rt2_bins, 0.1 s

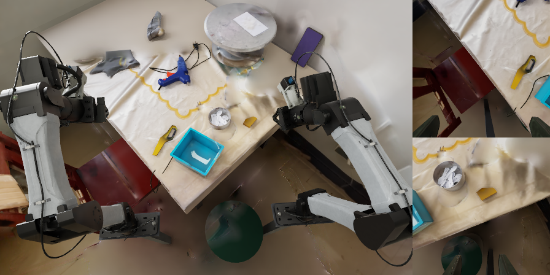R 272 -229 235, 50 25 -83, 30 -95 -10, 38. L 279 354 316, 48 0 -88, -1 -100 -1, 92. Camera -121 28 870, 47 -1 -88, -7 -100 -2

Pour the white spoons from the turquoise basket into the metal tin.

0 127 120 131 127 131 124 150 128 128 128 128 128 128 0
